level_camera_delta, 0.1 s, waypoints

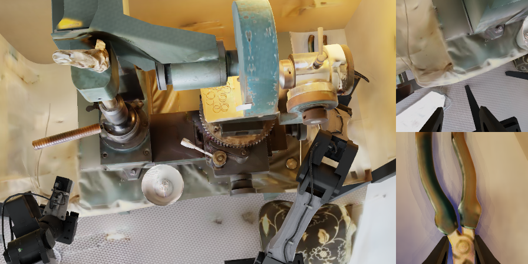R 380 1405 535, 4 75 66, 100 1 -7, 32. L -319 1206 120, 10 91 39, 97 0 -25, 45. Camera 1367, 0 97 26, 100 0 0

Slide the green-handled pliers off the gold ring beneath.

R500497500501499500468 L501500500500501500499
